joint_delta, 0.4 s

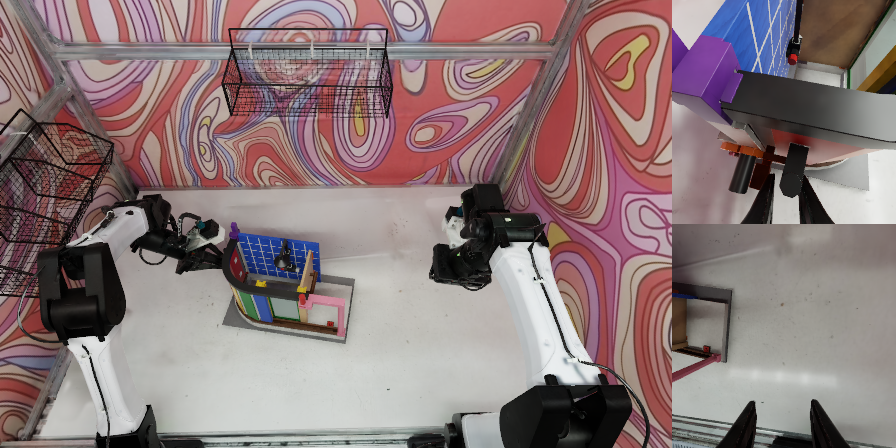R joints 1 79 81 -76 -9 4, 281 -277 220, 29 18 -94, -2 -98 -19, 36. L joints 6 121 93 -68 50 96, 395 214 110, 3 -77 -64, -100 -5 1, 15. Camera -120 -59 872, 64 -1 -77, -1 -100 0

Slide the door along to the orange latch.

R500500500500500500501 L495507517487521507499
